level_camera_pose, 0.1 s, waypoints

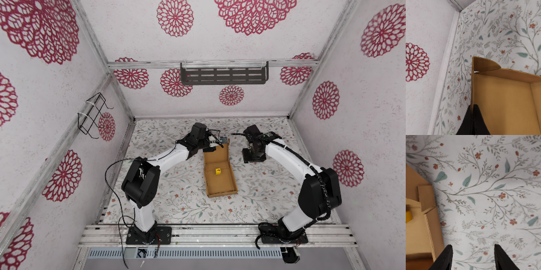R 226 759 449, -1 97 24, 100 -1 7, 49. L 62 719 546, 66 53 53, 11 62 -77, 2. Camera 891, -2 78 63, 100 2 0
R557690362499597524600499507049 L515680387566553553511562423002

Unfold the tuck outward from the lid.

R557690362499597524600499508050 L513680389570567526514523404000
